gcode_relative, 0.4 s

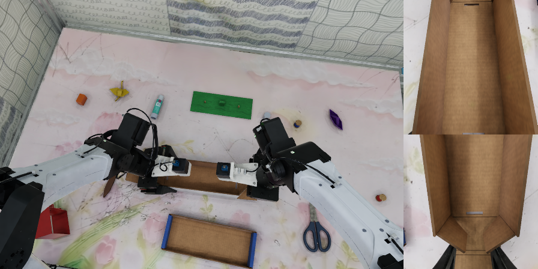R 308 -99 45, -2 23 -97, 100 1 -2, 41. L 305 105 14, 2 -65 -76, -100 -2 0, 77. Camera 150 12 767, 35 4 -94, 15 -99 1

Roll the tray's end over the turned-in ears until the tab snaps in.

T1 G91 G1 X2.6 Y-32.4 Z10.7 A0.3 B7.7 C-24.3 S40.7
T2 G91 G1 X0.0 Y0.0 Z0.0 A0.0 B0.0 C0.0 S73.3
